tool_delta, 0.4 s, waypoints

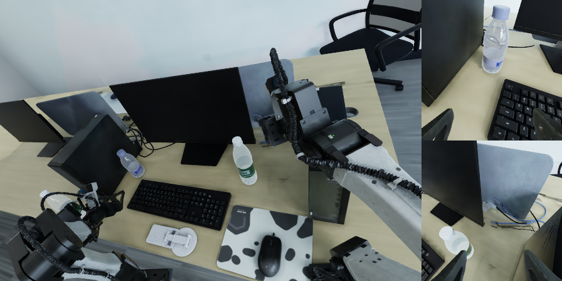R 48 396 443, -20 44 88, 97 -1 22, 66. L -622 609 465, 7 35 94, 99 -13 -3, 89. Camera 710, -23 67 71, 95 32 0

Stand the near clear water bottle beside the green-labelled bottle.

R494531479498494501501 L560603535491479510501
